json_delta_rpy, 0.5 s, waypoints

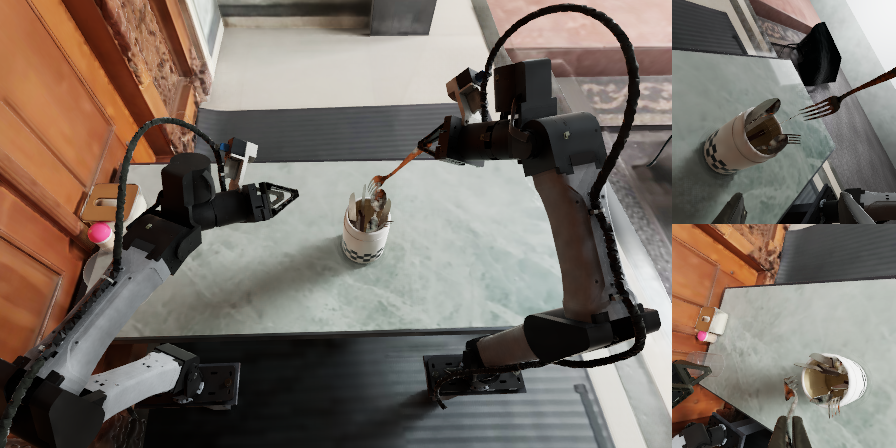R 320 -170 392, 53 56 -64, 22 -81 -54, 5. L 280 81 307, 44 -83 -34, -44 -53 72, 55. Camera -132 10 892, 51 -3 -86, -4 -100 1

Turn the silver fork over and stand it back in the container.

{"right": {"position": {"x": 2.1, "y": -10.3, "z": 8.5}, "rotation": {"roll": 27.9, "pitch": -0.5, "yaw": 1.9}, "grip": 0.00}, "left": {"position": {"x": 4.7, "y": 14.3, "z": 16.8}, "rotation": {"roll": -18.1, "pitch": 4.5, "yaw": 0.0}, "grip": 0.60}}
